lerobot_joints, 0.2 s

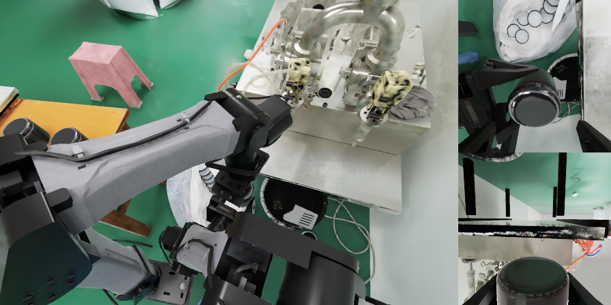R joints 77 125 66 -45 71 -75, 223 41 27, 89 -30 -33, 31 95 -1, 62. L joints -40 97 76 -69 1 -108, 231 37 103, -1 1 -100, 92 -39 -2, 87. Camera 51 -1 582, 47 15 -87, 16 -98 -8
{"right_j1.pos": 76.8, "right_j2.pos": 124.7, "right_j3.pos": 66.1, "right_j4.pos": -45.3, "right_j5.pos": 70.7, "right_j6.pos": -75.2, "right_grip.pos": 67, "left_j1.pos": -40.4, "left_j2.pos": 97.2, "left_j3.pos": 76.2, "left_j4.pos": -69.2, "left_j5.pos": 1.1, "left_j6.pos": -107.6, "left_grip.pos": 94}

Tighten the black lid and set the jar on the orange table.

{"right_j1.pos": 76.8, "right_j2.pos": 124.7, "right_j3.pos": 66.1, "right_j4.pos": -45.3, "right_j5.pos": 70.7, "right_j6.pos": -75.2, "right_grip.pos": 50, "left_j1.pos": -40.3, "left_j2.pos": 97.1, "left_j3.pos": 73.5, "left_j4.pos": -66.7, "left_j5.pos": 1.1, "left_j6.pos": -107.6, "left_grip.pos": 87}
